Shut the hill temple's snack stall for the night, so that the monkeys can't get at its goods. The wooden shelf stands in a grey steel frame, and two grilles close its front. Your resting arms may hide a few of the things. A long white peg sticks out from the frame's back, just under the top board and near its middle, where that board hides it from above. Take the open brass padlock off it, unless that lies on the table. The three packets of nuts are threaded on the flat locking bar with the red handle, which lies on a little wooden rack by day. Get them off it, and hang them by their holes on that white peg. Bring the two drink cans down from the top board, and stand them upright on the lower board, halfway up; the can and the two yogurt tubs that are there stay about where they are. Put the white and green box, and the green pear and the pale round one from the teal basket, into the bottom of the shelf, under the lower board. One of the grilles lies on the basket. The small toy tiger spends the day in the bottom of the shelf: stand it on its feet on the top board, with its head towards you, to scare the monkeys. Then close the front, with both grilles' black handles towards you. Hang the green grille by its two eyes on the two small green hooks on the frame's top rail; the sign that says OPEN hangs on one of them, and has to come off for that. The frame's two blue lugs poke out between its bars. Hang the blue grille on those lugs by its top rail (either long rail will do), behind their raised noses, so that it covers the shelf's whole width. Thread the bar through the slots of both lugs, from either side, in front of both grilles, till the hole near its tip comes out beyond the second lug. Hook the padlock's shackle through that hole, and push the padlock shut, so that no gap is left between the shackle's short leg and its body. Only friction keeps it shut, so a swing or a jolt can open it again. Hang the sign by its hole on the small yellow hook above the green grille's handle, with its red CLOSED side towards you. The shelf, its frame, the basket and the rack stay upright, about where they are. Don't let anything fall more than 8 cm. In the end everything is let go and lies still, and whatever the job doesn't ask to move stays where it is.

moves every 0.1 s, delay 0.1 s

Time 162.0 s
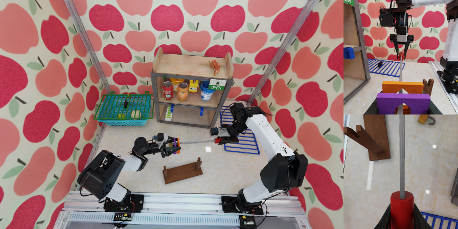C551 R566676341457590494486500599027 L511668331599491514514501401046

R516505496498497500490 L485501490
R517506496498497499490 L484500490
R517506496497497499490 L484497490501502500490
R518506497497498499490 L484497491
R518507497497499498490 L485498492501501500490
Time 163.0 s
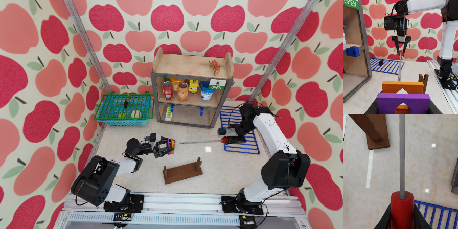C551 R575677342457590494486499599027 L504667330599491514514500401046

R504503495497499498490 L504490521501485499490
R504502495497499498490 L509483533502478499490
R504502495497499499490 L511477540503474498490
R504502495497499499490 L506483533503478499490
R493503487498500496490 L504483534502476500490
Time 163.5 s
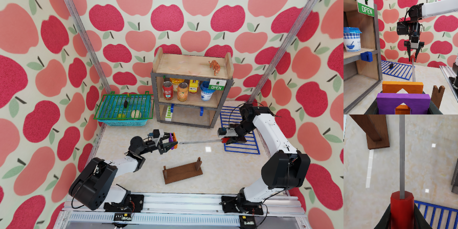C551 R575677342457590494486499599027 L509661339594488533533501406046

R483503480498501494490 L504482537502473500490
R474501472499500493490 L508478539503472500490
R469495469501499494490 L506478541504470500490
R479494477502500495490 L501487535502475501490
R480496478502501495490 L502489535501474502490
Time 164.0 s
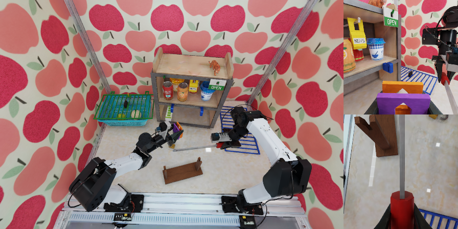C551 R564677332461592491481501598027 L514653351581484557558503419046

R478498477502500494490 L503488535500474502490
R485499483502501494490 L503489526501480502490
R483498483502500495490 L502486527501478502490
R484499484503501495490 L502486530501476502490
R482502483503500495490 L508481533502474502490
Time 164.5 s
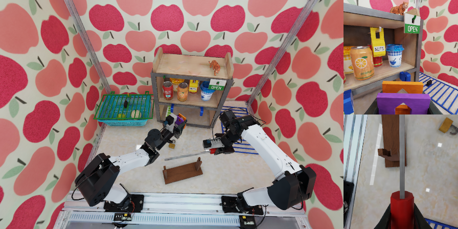C551 R556676326465593491478502598027 L518648360566483574575504434046

R480502482502498496490 L508478534502472502490
R482503487502499497490 L506479533502471502490
R484505491503499498490 L506480531501472502490
R489507496503500499490 L505483527501474502490
R495507501503501500490 L505485524500476502490
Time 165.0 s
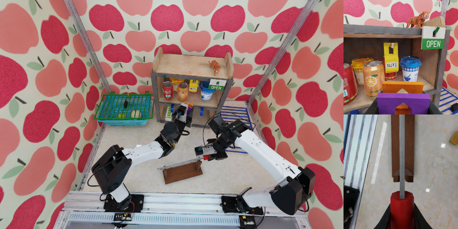C551 R546677318469594488473503596027 L526637372540478589591503460046

R499504504504502500490 L505489519500480502490
R500501504504501500490 L506491516499483503490
R500499504504501500490 L505495518499486504490
R501499503504501500490 L505496522499489504490
R501499503504500500490 L504499525499493504490
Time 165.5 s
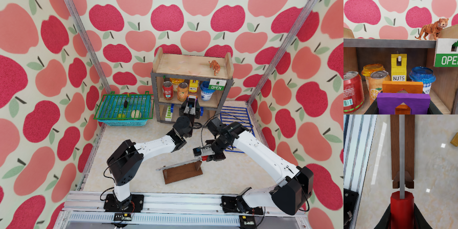C551 R545679318468594489474503596027 L530630380519476595598501481046

R501499502504500500490 L503501525498496504490
R502499502503500499490 L502502522498499504490
R502499502503500499490 L500502521498499503490
R502499502503500499490 L501502517
R502499502503500499490 L504502514499501502490
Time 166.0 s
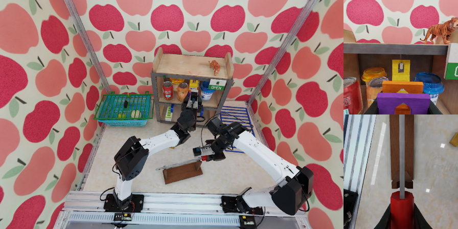C551 R545679318468594489474503597027 L531628388514476596599501486046

R502499501503500499490 L504502512500501502490
R502499502503500499490 L504500512500501501490
R501499501503500500490 L503499513
R501499501 L502499512501501501490
L502501509
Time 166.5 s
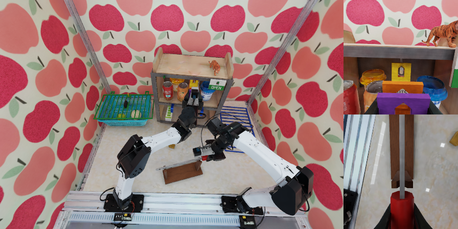C551 R545679319469594490474502597027 L531626391512475596599500487046

L502503506
L503503505
L502501504
L502501504
L502501504
